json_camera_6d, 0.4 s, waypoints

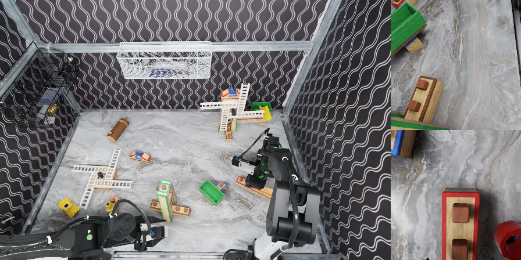R 228 209 909, -22 50 84, 49 -69 54, 46. L -113 341 755, 78 16 61, 9 93 -35, 45. Camera 914, -1 -62 -79
{"right": {"position": [0.228, 0.209, 0.909], "rotation": [-0.844, -0.526, 0.098, 0.490, -0.686, 0.538], "gripper": 0.046}, "left": {"position": [-0.113, 0.341, 0.755], "rotation": [0.624, -0.330, -0.708, 0.092, 0.931, -0.353], "gripper": 0.045}}

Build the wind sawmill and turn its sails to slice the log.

{"right": {"position": [0.218, 0.232, 0.950], "rotation": [-0.840, -0.532, 0.110, 0.502, -0.683, 0.530], "gripper": 0.045}, "left": {"position": [-0.112, 0.341, 0.755], "rotation": [0.624, -0.330, -0.708, 0.091, 0.931, -0.353], "gripper": 0.046}}
